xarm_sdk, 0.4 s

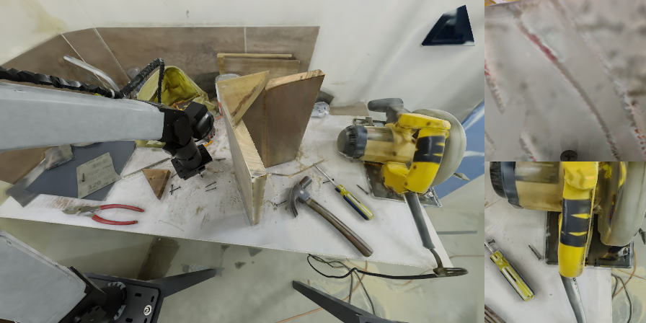R 279 -356 314, 46 1 -89, 0 -100 -1, 93. L 337 205 15, 9 7 -99, 64 -77 0, 2. Camera 112 12 457, 53 11 -84, 11 -99 -6
right.set_servo_cartesian([279.0, -355.8, 313.9, -179.3, -27.4, -0.1])
right.set_gripper_position(850)
left.set_servo_cartesian([337.0, 204.9, 15.1, 179.9, -6.6, 39.8])
left.set_gripper_position(20)

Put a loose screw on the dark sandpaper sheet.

right.set_servo_cartesian([279.0, -355.8, 314.0, -179.3, -27.4, -0.1])
left.set_servo_cartesian([330.8, 204.4, 54.2, 180.3, -6.1, 39.8])
left.set_gripper_position(0)
